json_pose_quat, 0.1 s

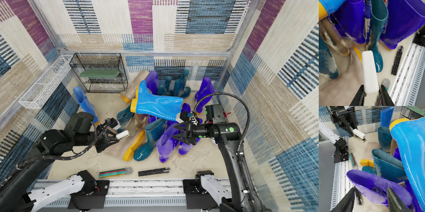R 165 -148 328, 22 87 -45, 96 -27 -5, 51. L 155 130 285, 34 -62 -71, -87 -50 2, 23. Camera -133 -68 868, 64 -1 -77, -1 -100 1
{"right": {"position": [0.165, -0.148, 0.328], "rotation": [0.334, -0.686, -0.505, -0.404], "gripper": 0.051}, "left": {"position": [0.155, 0.130, 0.285], "rotation": [0.198, 0.801, -0.461, 0.326], "gripper": 0.023}}

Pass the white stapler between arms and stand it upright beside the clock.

{"right": {"position": [0.164, -0.117, 0.343], "rotation": [0.355, -0.645, -0.543, -0.405]}, "left": {"position": [0.151, 0.097, 0.316], "rotation": [0.247, 0.734, -0.534, 0.340], "gripper": 0.013}}
